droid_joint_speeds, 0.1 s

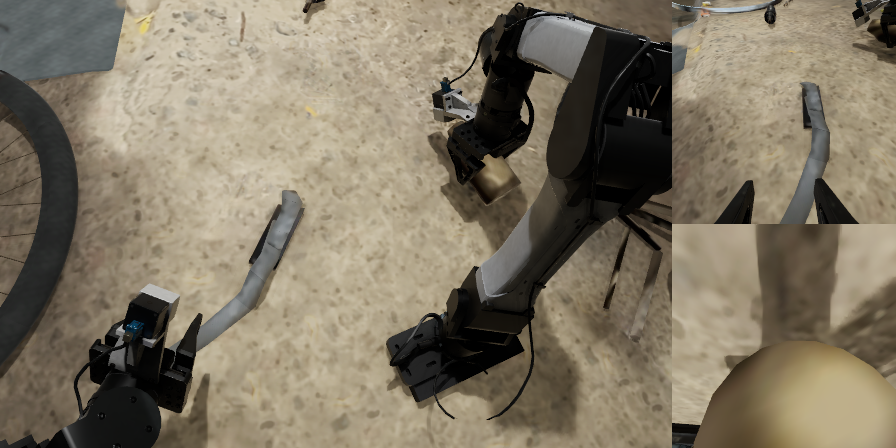R joints -29 107 69 -66 9 -38, 223 -465 42, -29 -2 -96, 16 -99 -3, 62. L joints -79 61 17 12 -32 -18, 146 38 118, 66 -60 -45, -67 -74 -1, 44. Camera 2 4 715, 29 -29 -91, -39 -90 16

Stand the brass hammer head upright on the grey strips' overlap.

[-0.01, 0.01, 0.00, -0.01, 0.01, 0.00, 0.77, 0.00, 0.00, 0.00, 0.00, 0.00, 0.00, 0.53]
